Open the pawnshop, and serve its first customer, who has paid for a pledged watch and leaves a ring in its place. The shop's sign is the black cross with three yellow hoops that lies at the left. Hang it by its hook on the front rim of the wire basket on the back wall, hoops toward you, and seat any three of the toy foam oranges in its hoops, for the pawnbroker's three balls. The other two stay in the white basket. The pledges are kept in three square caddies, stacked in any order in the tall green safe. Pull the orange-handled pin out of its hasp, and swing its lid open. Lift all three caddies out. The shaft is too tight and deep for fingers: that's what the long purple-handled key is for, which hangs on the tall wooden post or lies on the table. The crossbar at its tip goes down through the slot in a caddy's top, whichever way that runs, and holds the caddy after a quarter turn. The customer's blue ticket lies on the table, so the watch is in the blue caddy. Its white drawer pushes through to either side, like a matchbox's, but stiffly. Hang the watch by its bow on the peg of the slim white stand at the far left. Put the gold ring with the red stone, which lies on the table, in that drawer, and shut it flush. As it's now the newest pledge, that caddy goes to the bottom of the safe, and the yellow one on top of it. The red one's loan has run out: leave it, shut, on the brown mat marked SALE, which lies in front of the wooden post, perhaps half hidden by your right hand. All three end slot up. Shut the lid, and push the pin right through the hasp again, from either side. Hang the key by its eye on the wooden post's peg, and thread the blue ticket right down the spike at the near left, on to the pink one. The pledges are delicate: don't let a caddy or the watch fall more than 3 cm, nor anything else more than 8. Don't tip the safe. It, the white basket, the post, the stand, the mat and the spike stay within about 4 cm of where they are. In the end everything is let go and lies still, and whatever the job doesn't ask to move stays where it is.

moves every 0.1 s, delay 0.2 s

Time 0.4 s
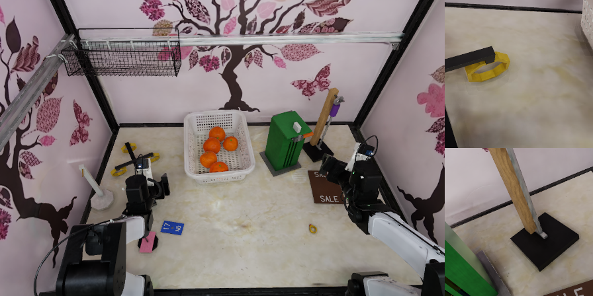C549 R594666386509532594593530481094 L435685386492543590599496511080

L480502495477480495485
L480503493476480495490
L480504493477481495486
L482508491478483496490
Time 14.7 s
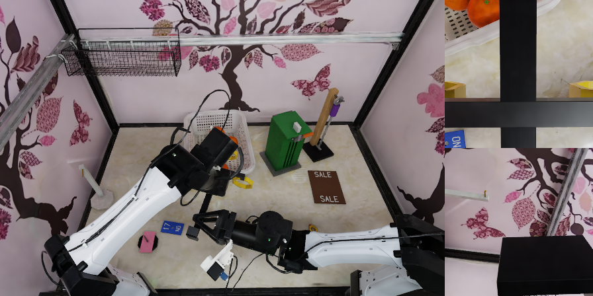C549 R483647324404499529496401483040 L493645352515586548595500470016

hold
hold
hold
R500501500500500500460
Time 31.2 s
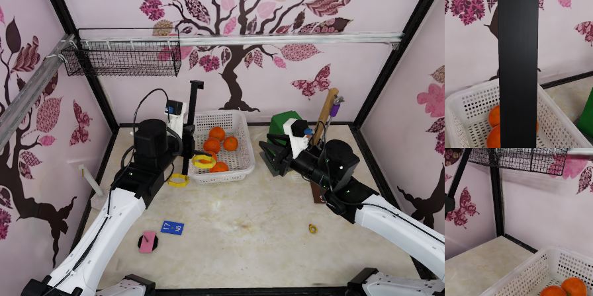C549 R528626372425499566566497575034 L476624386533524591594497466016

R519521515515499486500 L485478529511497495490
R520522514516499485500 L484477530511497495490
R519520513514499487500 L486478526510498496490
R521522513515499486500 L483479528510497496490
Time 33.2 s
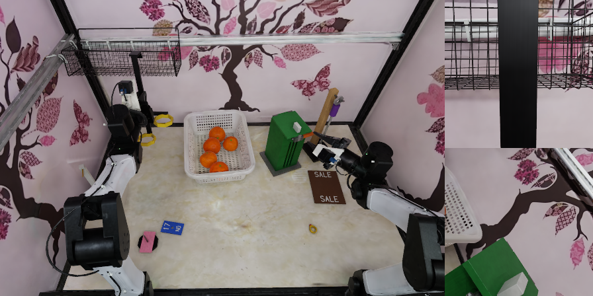C549 R572647393432498573540415535034 L430624423501491600600500499016

R524524496511499487500 L479491512508499499490
R525525495511499485500 L490490509506500499490
R527523494513499484500 L501487505505502499490
R523521494510499487500 L506484503505503499490
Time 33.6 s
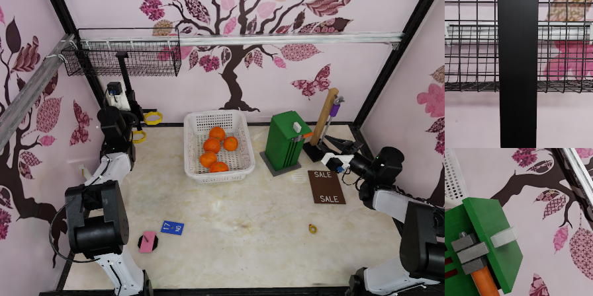C549 R581651393433497574528407523034 L421627426496487599600500504016

R522524494509499487500 L506485503504503499490
R518522493509498487500 L506489503503503499490
R519522493508499488500 L506490503502503498490
R516521494506499491500 L505493503502503499490
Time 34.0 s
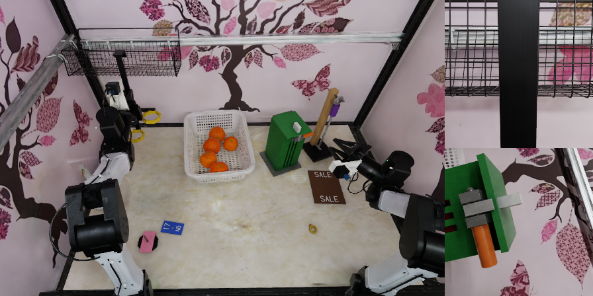C549 R590654393433497575515402509034 L421624426496484599600501504016

R511518494504499493500 L504498503
R509517494502499495500 L502502502
R509517495501500496500 L501504502
R509518495500500497500
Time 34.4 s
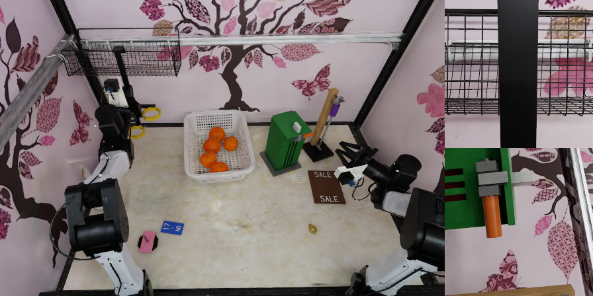C549 R595657392434497575505400501034 L422622426498482598600500502016

R508518496
R508518496498500498500
R507517496499500498500
R506516496
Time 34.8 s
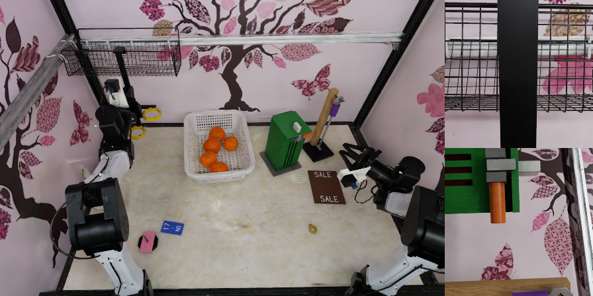C549 R598658392435497576501400498034 L422623427498483598600499502016

R503515497
R502514497496499501500
R500512497496499502500
R500512497496500502500
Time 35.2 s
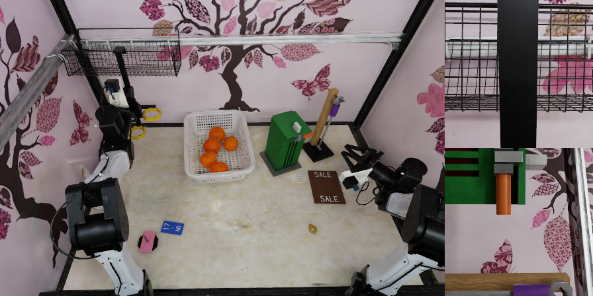C549 R600659392435497576499400496034 L422623427498483598600499502016

R501512497496500502500
R501512497496500502500
R501512498496500502500
R500509498497500502500
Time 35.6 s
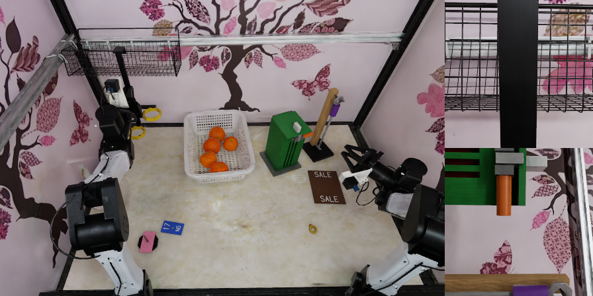C549 R600660392435498576499400496034 L422623427498483598600499502016

R499505499
R499502499
hold
hold
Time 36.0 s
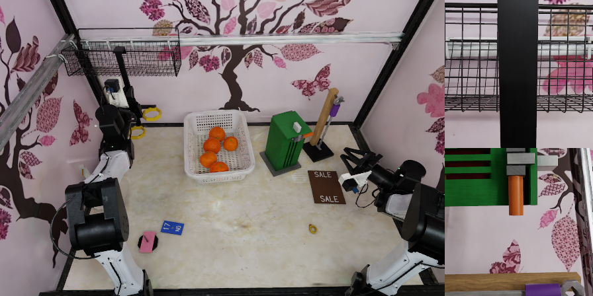C549 R600662391435499576500400499034 L422622427498482598600499502016

hold
L500500508
L501500516
L501501524
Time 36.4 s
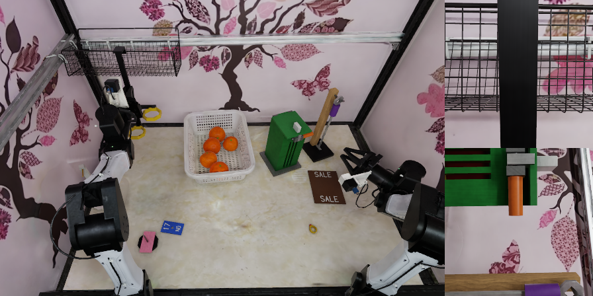C549 R600662391435499576500400498034 L422622427498482598600500502016

L502504528
L503507520
L502509516
L501510514
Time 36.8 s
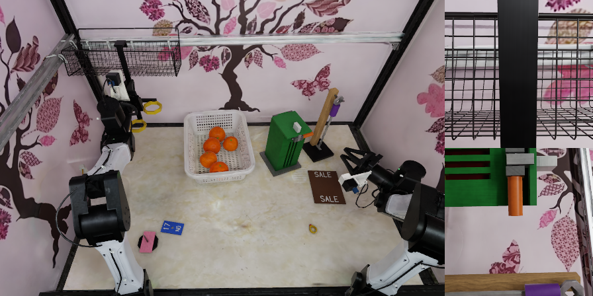C549 R600662391435499576501400499034 L422621435499481598600500501016

L500512512
L501516508500499499490
L502515504
L502512501
